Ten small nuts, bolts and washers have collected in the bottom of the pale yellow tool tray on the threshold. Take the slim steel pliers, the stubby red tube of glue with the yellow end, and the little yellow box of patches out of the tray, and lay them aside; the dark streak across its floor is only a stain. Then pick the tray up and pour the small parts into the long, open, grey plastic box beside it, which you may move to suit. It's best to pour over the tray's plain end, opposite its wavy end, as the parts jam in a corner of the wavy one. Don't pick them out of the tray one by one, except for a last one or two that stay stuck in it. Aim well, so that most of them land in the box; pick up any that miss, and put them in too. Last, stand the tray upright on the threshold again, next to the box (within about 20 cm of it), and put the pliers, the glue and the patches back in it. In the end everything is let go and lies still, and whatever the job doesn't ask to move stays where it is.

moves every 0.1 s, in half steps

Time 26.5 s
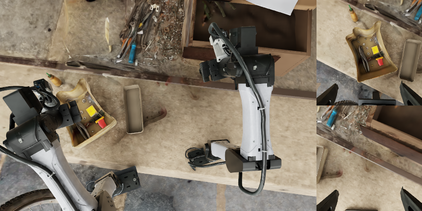C574 R549669336485588545595500532092 L423668294483588544595502531092

R482514496496502499500
R467528490492502498500
R430558482486506499500
R405574478482514498500
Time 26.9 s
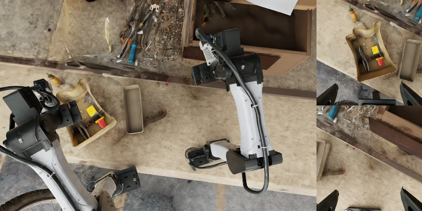C574 R543675334485591539594501535092 L423668294483588544595502531092

R392586470478520497500
R393590473478528497500
R392598477477530495474
R391600476477532495474
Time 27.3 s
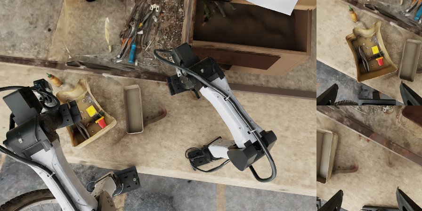C574 R520693327489596524594502533073 L423668294483588544595502531092

R389598476477532495466
R387598473477530495478
R385600473477530495486
R382600470477528495495
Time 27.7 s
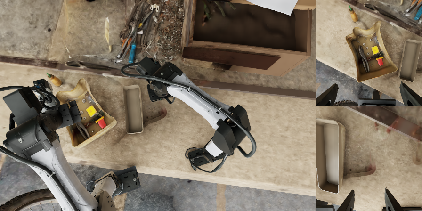C574 R503708322497599512597500526043 L423668294483588544595502531092

R385588473479526495500
R382574478482524500500
R404546488488522506500
R426528493492518508500
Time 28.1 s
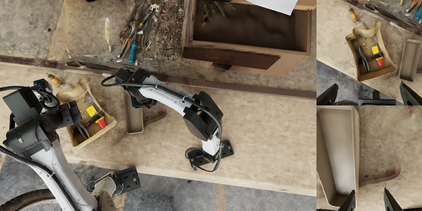C574 R488725317505600500598495518041 L423668294483588544595502531092

R451506499496514509500
R464494504500508508500
R472492504502506509500
R477492503503504507500
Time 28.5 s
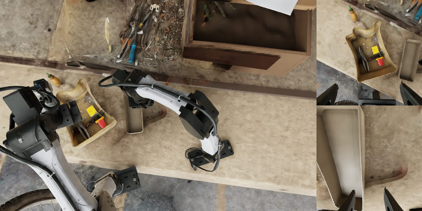C574 R485726317504600498599496514041 L423668294483588544595502531092

R479492503501504506500
R479492503501502506500
R483494502
R490498500
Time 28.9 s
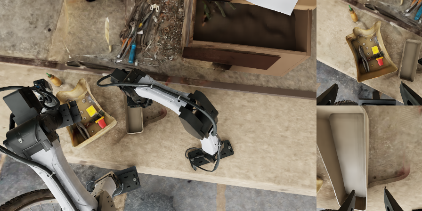C574 R483726318503600499599498513041 L423668294483588544595502531092

R494500501
R496500501
hold
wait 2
R498518500
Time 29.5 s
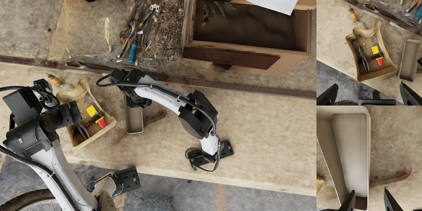C574 R482726318501600499599499512041 L423668294483588544595502531092

R497538497
R502562490
R515582481496500493500
R519576480494500490500
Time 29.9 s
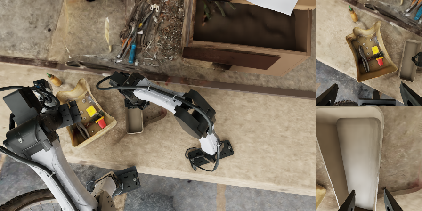C574 R479733319498600501599502513041 L423668294483588544595502531092

R523560481494500490500
R520536486496500493500
R519522488496500493500
R519516488496500493460
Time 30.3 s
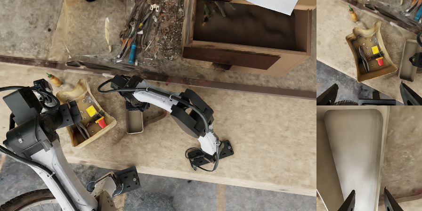C574 R479738318499600501599501513028 L423668294483588544595502531092

R519514490497500493460
R517514490497500495485
R517512490497500495500
R517510490497500495500
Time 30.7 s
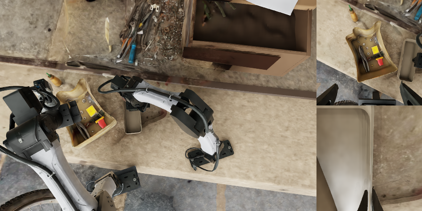C574 R479738318500600501599500513004 L423668294483588544595502531092

R517508490495500495500
R516484493497500497497
R517458498500500500497
R541416501
R567376505501496504497
R595362514506490512497
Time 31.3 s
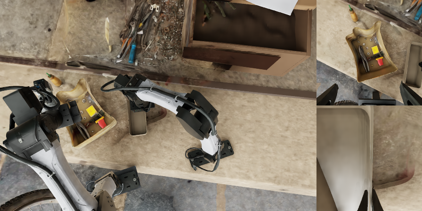C574 R487730315504600496599496513004 L423668294483588544595502531092

R624370523509484514497
R655410514506476508497
R671444505502470500497
R674466510502466500497
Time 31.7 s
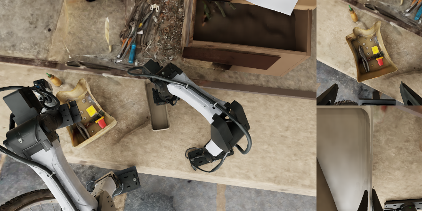C574 R512717318501600498599499516004 L423668294483588544595502531092

R672470518504462501497
R670474528505456503497
R667478533508452502497
R667486533508448502497
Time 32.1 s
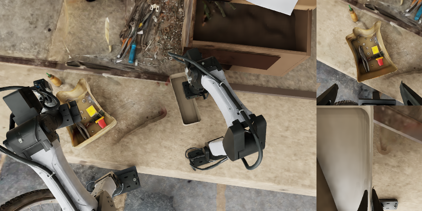C574 R541714325500600499597501525004 L423668294483588544595502531092

R665488531506444501497
R666492518506444499497
R664494510504442499497
R660504490502444500497
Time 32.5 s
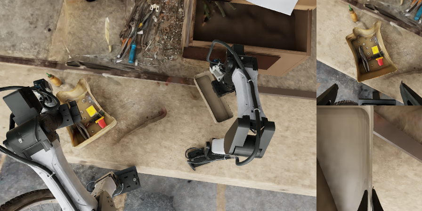C574 R567715327499600498593501538004 L423668294483588544595502531092

R659510480502446499497
R650526463504452499497
R643544451503458497497
R612572444499464498497
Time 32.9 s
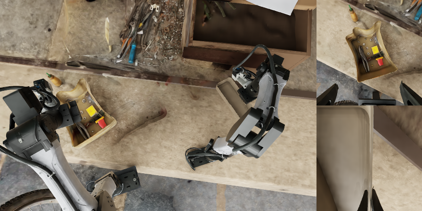C574 R596722322500600501586500551004 L423668294483588544595502531092

R583592444494470501497
R547582458494476501497
R528566468494482501497
R514544477496488501497
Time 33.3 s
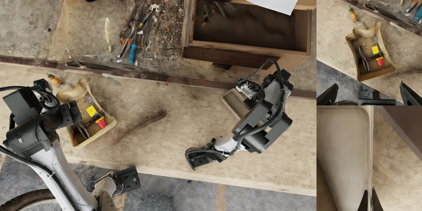C574 R605735317499600499581501558004 L423668294483588544595502531092

R513534480498492500497
R508520483498494500497
R506508485
R503506486
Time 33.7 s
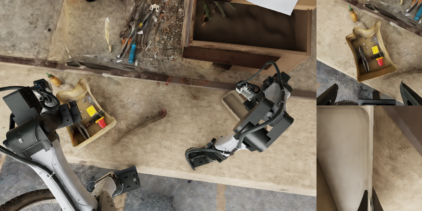C574 R606738316499600500581501559004 L423668294483588544595502531092

R503506486
R504506484
R503506486
R503506486
R503506486
R512496494501496496527 L506524501495498495500
R518484502504496493527 L511548505492494490500
R516460502503496495516 L522598509482486479500
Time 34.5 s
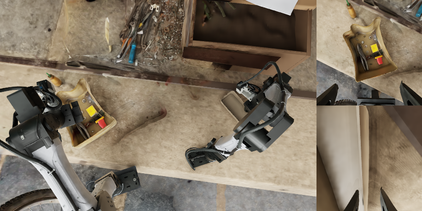C574 R606738316499600500580500560030 L424671295485590542595501531092

R512438501501498494500 L532632512476480472500
R515384497509506486500 L538654511470474468476
R514340491520512474500 L540662513467470466476
R512316482529520466500 L540664512465468467466
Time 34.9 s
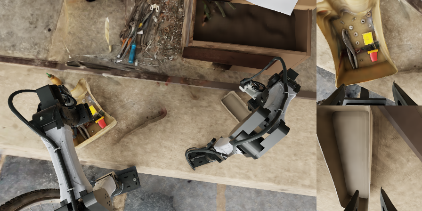C574 R606726315501600500580499560030 L429695297497596527592492539069

R506318473531528466500 L541664510465468467476
R500330465528532470500 L539652509471472475489
R497336460527534471500 L537640509474474478500
R498330463532534470500 L530602503485482484500
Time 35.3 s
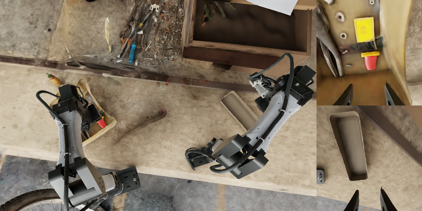C574 R605696309519597515585476547030 L434725300507599508584489554046

R500322463536534469500 L519572498492488490500
R500318465538534468500 L513536499497492493500
R497320462540532468500 L511518498499496496500
R497330462545530467500 L510510500
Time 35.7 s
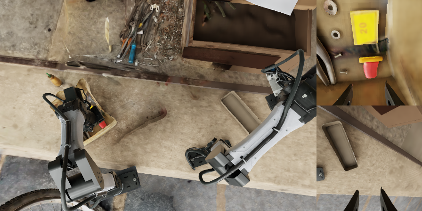C574 R605671305535590527585458530030 L435730300509599507582489557046

R497340462549528464500 L510508500
R493378468542522471500 L510506500
R487412476534516479500 L508506500
R489448487523508489500 L506504499
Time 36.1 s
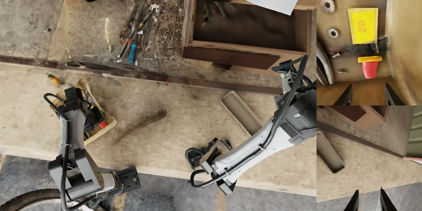C574 R606651301554575540578439509030 L436731299510599507581488557046

R491470494515506495500 L504502501
R491478496511504496500 L504502501
R491478496511502496500
R491478496509502496500
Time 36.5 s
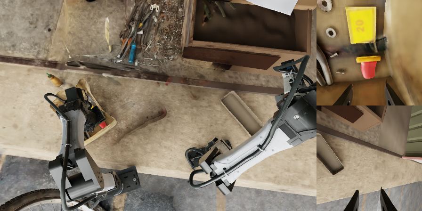C574 R606650301554574540578438507030 L436731300510599507581488557046

R491480496509502496500
R491482496509502496500
R493488496507502497500
R496492499
